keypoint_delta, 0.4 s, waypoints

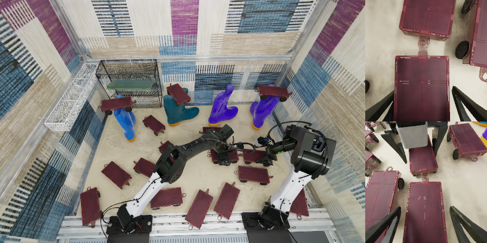R 394 819 431, -73 68 6, 13 5 99, 92. L 234 850 432, 47 88 -1, 3 -2 -100, 92. Camera 879, -1 78 63, 100 2 0

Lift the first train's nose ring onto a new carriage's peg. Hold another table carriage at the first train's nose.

R499463498500501497501500506 L497433501515498507510488516
